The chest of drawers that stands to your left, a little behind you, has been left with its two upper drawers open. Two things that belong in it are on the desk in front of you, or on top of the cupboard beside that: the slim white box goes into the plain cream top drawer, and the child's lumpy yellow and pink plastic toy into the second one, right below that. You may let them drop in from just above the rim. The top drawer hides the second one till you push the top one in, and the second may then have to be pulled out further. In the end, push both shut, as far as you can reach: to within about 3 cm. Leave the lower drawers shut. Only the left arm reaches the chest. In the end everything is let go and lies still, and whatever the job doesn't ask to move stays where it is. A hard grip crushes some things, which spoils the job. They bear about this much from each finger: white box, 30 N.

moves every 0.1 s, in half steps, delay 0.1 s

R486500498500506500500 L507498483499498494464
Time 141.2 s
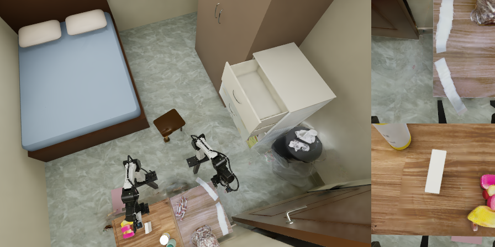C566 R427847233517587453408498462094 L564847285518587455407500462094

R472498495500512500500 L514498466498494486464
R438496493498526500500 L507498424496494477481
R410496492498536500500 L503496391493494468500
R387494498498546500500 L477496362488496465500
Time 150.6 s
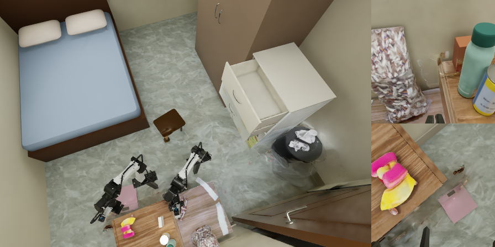C566 R378844241481585451406497533094 L492841231524535409403502475001

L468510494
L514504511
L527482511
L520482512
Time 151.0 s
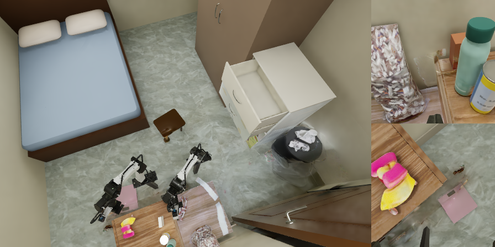C566 R378844241481585451406497533094 L487844230522536409403503478000

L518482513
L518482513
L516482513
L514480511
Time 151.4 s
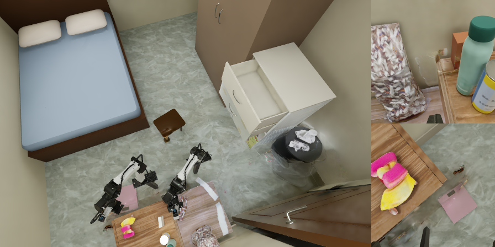C566 R378844241481585451406497533094 L488845230523536409403503477000

L509482508
L505490505
hold
L500506500
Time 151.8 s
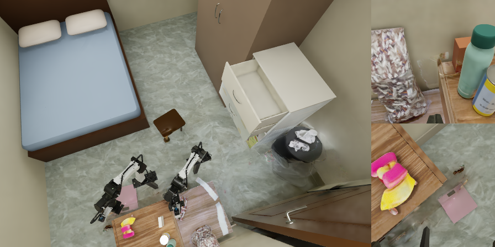C566 R378844241481585451406497533094 L490842231522534409403501477000

L498504500
hold
hold
hold
L486500498496500499540
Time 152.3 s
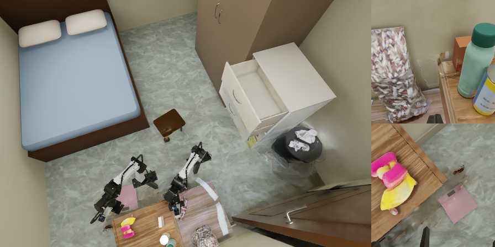C566 R378844241481585451406497533094 L490842231523535409403502477000

L474498496490498500540
L441506498484500501540
L411514499480500501519
L378532503480506501510
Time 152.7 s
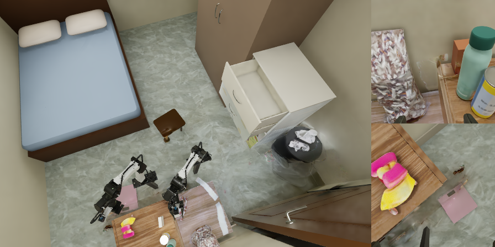C566 R378844241481585451406497533094 L487841232522531408403500477053

L365550503480506499500
L375570507482506497500
L383572506484504497500
L408566504486504498500
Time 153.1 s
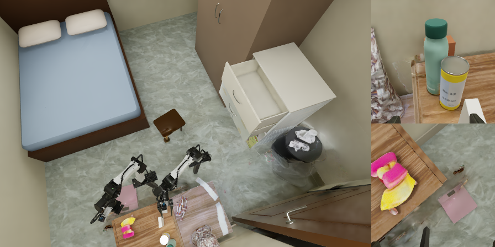C566 R378844241481585451406497533094 L467848235516524404401499483058

L423558499488502498500
L449552499492502497500
L462548497
L474538499
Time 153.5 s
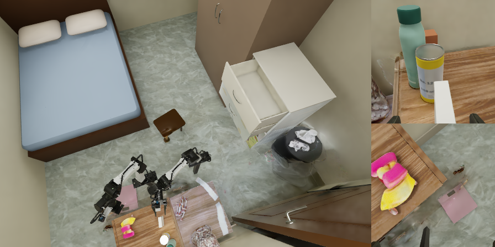C566 R378844241481585451406497533094 L457856236513520403401499486058

L478530498
L482528499
L482528499501500494500
L482530499503500492500
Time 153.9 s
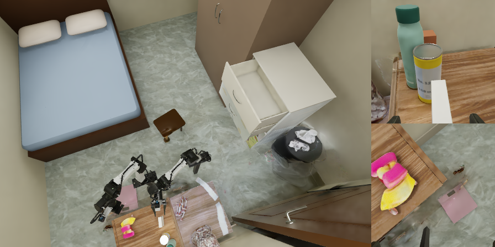C566 R378844241481585451406497533094 L456856235513518403401498486058

L482532499503500492500
L484526499503500494500
L490512500
L496498499
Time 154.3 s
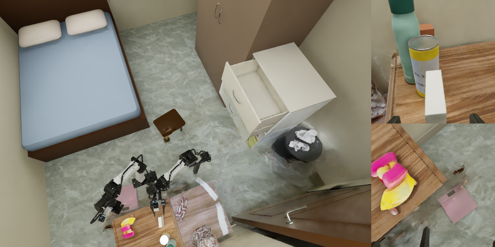C566 R378844241481585451406497533094 L454861235514520403401501486058

L500492500
L500492500
L500492500
L498494500
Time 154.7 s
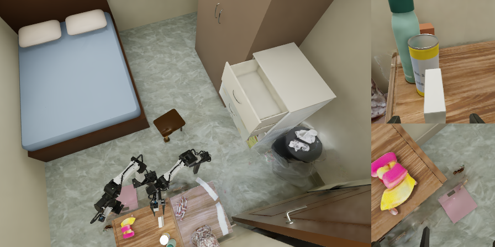C566 R378844241481585451406497533094 L454861235514520403401502486058

L498494500
L498494500
L498494500
L498494500
L498494500
L498500487497502504495
L498508475495502505495
L504532456495500505492
L507560438498498502492
L514570433500498500494
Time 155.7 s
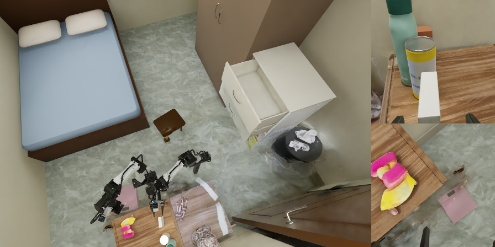C566 R378844241481585451406497533094 L453862233514517403401499485050

L517566438502498498500
L510542453
L504524466500504502500
L500510476
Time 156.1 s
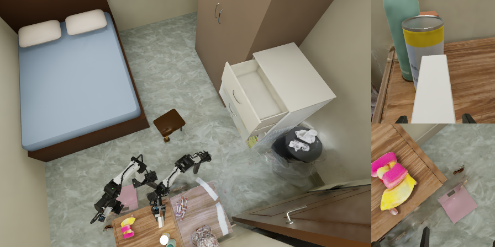C566 R378844241481585451406497533094 L456873226519518403402502481046

L501506482
L503506484
L503506484
L503508484
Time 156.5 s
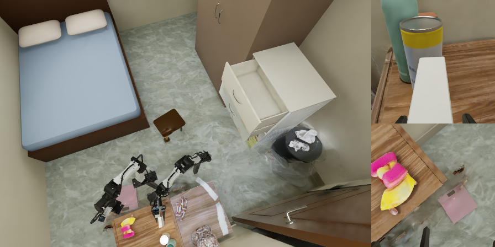C566 R378844241481585451406497533094 L455873225518517403402500482046

L502508486
L504508489
L501508494
L498504498
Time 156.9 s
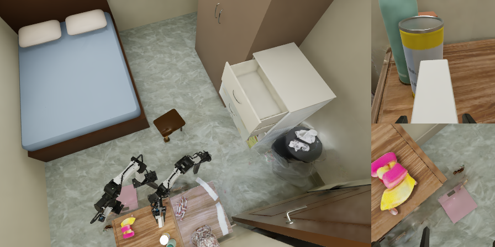C566 R378844241481585451406497533094 L456874223517518403401500483046

L498504500
hold
hold
hold
